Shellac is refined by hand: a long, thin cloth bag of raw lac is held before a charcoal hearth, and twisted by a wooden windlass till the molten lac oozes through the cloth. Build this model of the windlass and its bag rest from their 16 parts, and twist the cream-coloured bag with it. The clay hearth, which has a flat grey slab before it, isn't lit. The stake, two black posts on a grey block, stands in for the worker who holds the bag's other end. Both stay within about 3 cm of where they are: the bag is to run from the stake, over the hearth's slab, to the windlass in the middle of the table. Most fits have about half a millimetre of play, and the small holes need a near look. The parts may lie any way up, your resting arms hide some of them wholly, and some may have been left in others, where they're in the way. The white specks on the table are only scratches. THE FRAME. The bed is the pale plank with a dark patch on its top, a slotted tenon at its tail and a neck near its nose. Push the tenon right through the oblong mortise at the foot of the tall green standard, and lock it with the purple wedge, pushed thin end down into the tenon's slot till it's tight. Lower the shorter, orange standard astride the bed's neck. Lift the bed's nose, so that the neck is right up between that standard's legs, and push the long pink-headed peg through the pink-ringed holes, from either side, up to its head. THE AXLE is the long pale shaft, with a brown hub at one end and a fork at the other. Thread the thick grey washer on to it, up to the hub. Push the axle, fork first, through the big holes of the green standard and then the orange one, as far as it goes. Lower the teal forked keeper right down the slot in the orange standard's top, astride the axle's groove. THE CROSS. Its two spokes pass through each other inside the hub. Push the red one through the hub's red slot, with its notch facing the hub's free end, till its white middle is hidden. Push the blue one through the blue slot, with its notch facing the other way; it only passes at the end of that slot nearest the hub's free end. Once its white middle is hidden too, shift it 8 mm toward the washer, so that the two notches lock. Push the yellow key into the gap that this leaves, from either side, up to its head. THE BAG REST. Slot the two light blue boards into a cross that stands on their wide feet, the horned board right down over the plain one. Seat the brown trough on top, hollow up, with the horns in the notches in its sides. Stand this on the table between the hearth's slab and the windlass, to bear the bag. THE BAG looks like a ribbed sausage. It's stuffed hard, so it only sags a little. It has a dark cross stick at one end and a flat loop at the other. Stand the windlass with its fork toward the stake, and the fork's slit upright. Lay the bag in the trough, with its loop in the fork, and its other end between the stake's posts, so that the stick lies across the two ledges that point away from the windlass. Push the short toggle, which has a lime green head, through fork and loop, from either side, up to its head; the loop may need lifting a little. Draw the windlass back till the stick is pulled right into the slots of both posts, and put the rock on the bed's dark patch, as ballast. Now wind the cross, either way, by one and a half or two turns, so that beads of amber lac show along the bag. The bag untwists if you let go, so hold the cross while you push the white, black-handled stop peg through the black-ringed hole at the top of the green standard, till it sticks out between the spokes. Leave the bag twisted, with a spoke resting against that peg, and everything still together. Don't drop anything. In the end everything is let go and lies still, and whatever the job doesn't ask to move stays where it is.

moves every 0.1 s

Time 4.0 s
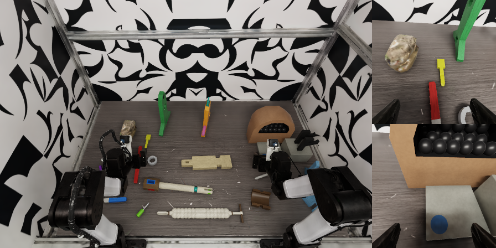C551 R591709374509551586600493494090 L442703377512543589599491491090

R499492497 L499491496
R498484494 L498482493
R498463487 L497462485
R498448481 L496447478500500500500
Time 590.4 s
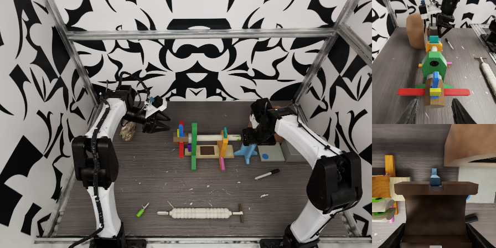C551 R572688374500597526600500503072 L483662379591542502502500400043

R500502500
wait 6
R500502500499500500490
R499503499
R498504499498500500490
R499505499
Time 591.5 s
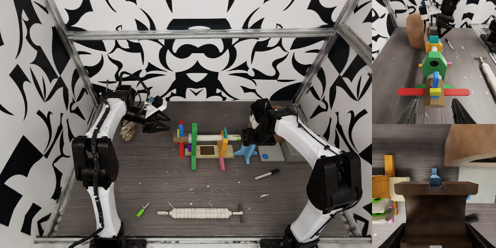C551 R572688374500597525600500503072 L483662379591542502502500400043

R499506499
R499506499
R498506499
R498505500
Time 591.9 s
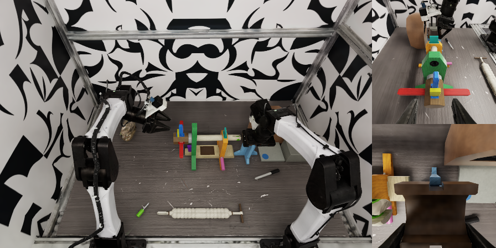C551 R572690374500597524600499503072 L483662379591542502502500400043

R498504500
R499503500
R499502500
R499502500
R498502500
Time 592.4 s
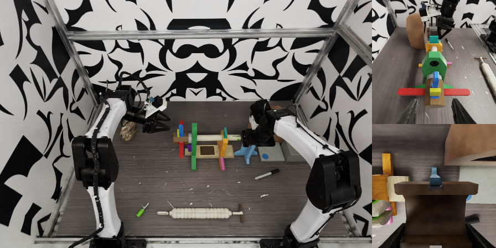C551 R572690374500597524600499503072 L483662379591542502502500400043

R499502500
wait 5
R499501500
R499502500
R500503500
R500504500
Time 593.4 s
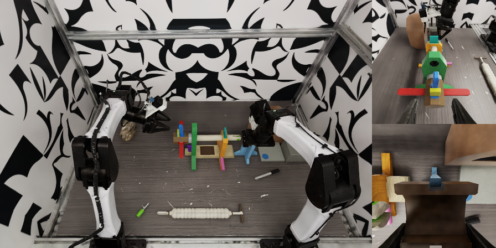C551 R572691374500597524600499503072 L483662379591542502502500400043

R500505500
R500506500
R500506500
R500505500
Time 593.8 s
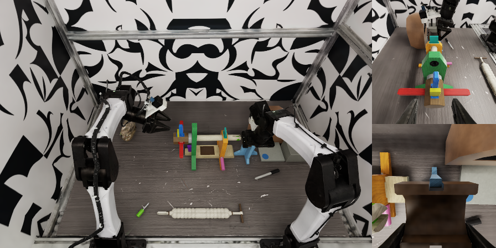C551 R572692374500597524600499503072 L483662379591542502502500400043

R500503500
R500503500
R500503500
R500503500
R500503499
R500502499
R500502499
R500502499
R500502499
R501502499
R500502499
R500502499
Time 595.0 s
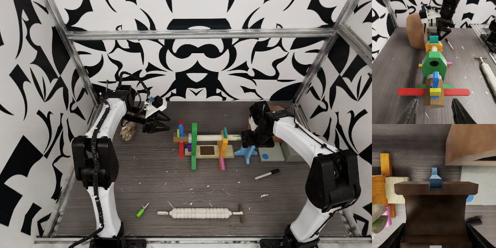C551 R572692374500597524600500502072 L483662379591542502502500400043

R501502499499500500514
R501502499499500500509
R500501499499500500506
R500498500
